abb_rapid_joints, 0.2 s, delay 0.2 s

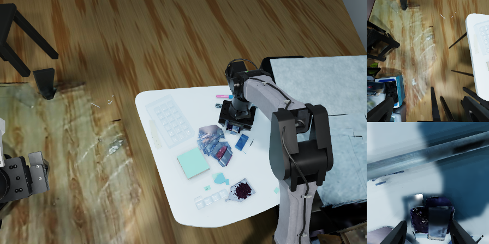R joints -2 127 94 -57 0 27, 415 -237 14, -1 1 -100, -49 -87 -1, 55. L joints 13 77 99 -84 6 11, 276 280 324, 48 1 -88, 1 -100 0, 92. Camera 69 11 816, 44 -10 -89, -22 -98 0
T_ROB_R: MoveAbsJ [-1.7,126.7,93.9,-56.8,-0.1,27.3], vmax, fine, tool0;
T_ROB_R: g_MoveTo 55.4;
T_ROB_L: MoveAbsJ [13.1,76.6,99.4,-84.0,6.4,11.0], vmax, fine, tool0;
T_ROB_L: g_MoveTo 92.0;

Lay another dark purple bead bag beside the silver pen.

T_ROB_R: MoveAbsJ [-2.8,122.0,97.5,-65.4,0.3,25.3], vmax, fine, tool0;
T_ROB_R: g_MoveTo 56.4;
